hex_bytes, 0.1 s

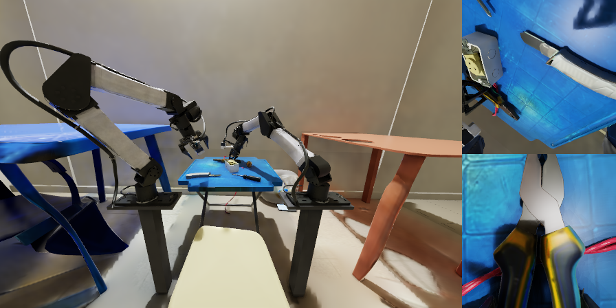R -6 283 885, -49 87 2, 7 1 100, 59. L -158 154 620, 28 88 39, -82 43 -37, 88. Camera 301, 0 26 97, 100 0 0

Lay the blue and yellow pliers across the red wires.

804803802800800800CC88008008008008008000B2
